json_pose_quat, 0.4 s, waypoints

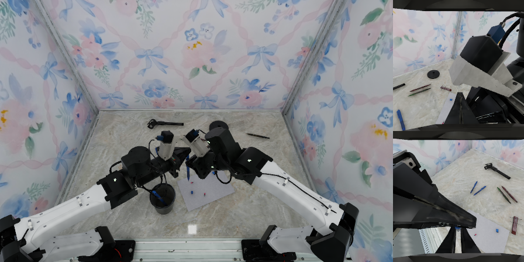R 226 -5 279, 33 69 -64, 79 -58 -22, 9. L 247 1 323, 60 -79 -14, -76 -61 21, 0. Camera -126 -18 888, 63 -1 -78, -1 -100 1
{"right": {"position": [0.226, -0.005, 0.279], "rotation": [0.275, -0.828, -0.369, -0.320], "gripper": 0.009}, "left": {"position": [0.247, 0.001, 0.323], "rotation": [0.352, 0.708, -0.262, 0.553], "gripper": 0.000}}

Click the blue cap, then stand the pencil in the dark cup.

{"right": {"position": [0.228, -0.002, 0.283], "rotation": [0.278, -0.824, -0.366, -0.330], "gripper": 0.000}, "left": {"position": [0.246, 0.001, 0.312], "rotation": [0.345, 0.720, -0.266, 0.540]}}
